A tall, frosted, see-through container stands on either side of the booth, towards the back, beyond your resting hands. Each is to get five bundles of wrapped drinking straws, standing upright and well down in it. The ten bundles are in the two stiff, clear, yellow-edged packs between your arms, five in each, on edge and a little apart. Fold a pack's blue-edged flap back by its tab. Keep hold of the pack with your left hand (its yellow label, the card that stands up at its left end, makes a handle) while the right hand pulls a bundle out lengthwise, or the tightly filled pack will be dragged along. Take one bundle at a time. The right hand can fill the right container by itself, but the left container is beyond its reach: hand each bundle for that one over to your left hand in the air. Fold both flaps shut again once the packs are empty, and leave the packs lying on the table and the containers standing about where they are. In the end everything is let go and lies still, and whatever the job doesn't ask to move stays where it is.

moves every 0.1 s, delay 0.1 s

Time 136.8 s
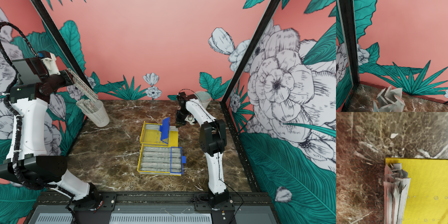C550 R517680370475597502493500400039 L380590388488534593597485517007

L499492504504501501500
L499492502503500501500
L499493500
L500496499
L500497499
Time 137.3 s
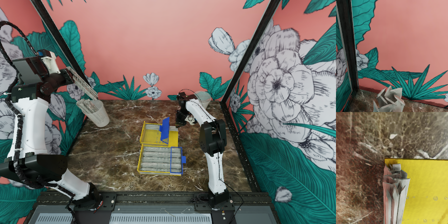C550 R517680370475597502493500400039 L379588390489531595598486516007

hold
hold
hold
hold
L499502500
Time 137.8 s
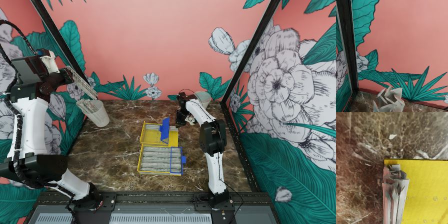C550 R517680370475597501493500400039 L379587390489530595598486516007

L496511504496500498504
L493520508493501497500
L491534512490501498500
L492547513487502498500
L494553513486502499500
L501556509489502502500
